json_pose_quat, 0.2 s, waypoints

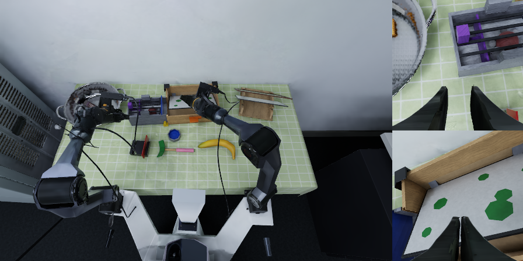R 427 -31 151, 66 21 -72, -12 -92 -37, 0. L 327 288 183, 56 -7 -83, -12 -99 0, 20. Camera -142 -29 938, 46 -2 -89, 0 -100 2
{"right": {"position": [0.427, -0.031, 0.151], "rotation": [0.158, -0.920, 0.122, -0.338], "gripper": 0.000}, "left": {"position": [0.327, 0.288, 0.183], "rotation": [0.018, 0.954, -0.058, 0.292], "gripper": 0.020}}

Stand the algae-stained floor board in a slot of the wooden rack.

{"right": {"position": [0.418, -0.033, 0.155], "rotation": [0.220, -0.904, 0.186, -0.317]}}
